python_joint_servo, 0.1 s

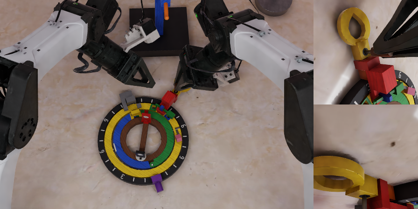R joints 24 127 95 -51 -30 104, 375 -57 50, -10 51 -86, -98 -18 1, 10. L joints -22 134 104 -58 49 21, 377 24 68, -24 -71 -66, -59 -43 68, 30. Camera -6 -1 845, 39 0 -92, 0 -100 0
right.servo_j([0.411, 2.222, 1.658, -0.894, -0.525, 1.820])
right.gripper.move(0.010)
left.servo_j([-0.377, 2.332, 1.812, -1.007, 0.849, 0.372])
left.gripper.move(0.030)

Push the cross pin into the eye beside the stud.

right.servo_j([0.410, 2.233, 1.665, -0.900, -0.528, 1.812])
right.gripper.move(0.000)
